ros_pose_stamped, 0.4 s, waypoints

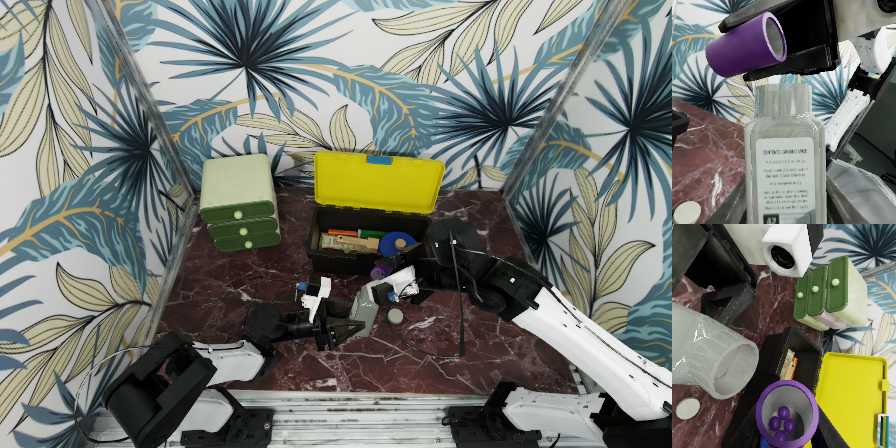R 237 -40 310, 41 67 -62, 67 24 70, 32. L 170 13 233, 7 -99 15, -91 0 42, 45. Camera -102 68 904, 61 -2 -79, -1 -100 1
right_pose: {position: {x: 0.2369, y: -0.0397, z: 0.3105}, orientation: {x: 0.439, y: 0.786, z: 0.435, w: 0.018}}
right_gripper: {position: 0.0316}
left_pose: {position: {x: 0.1701, y: 0.0130, z: 0.2334}, orientation: {x: 0.562, y: -0.330, z: 0.429, w: 0.625}}
left_gripper: {position: 0.0453}

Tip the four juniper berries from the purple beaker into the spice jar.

right_pose: {position: {x: 0.2391, y: -0.0431, z: 0.3069}, orientation: {x: 0.448, y: 0.788, z: 0.422, w: 0.032}}
right_gripper: {position: 0.0000}
left_pose: {position: {x: 0.1683, y: 0.0138, z: 0.2311}, orientation: {x: 0.565, y: -0.331, z: 0.426, w: 0.624}}
left_gripper: {position: 0.0000}
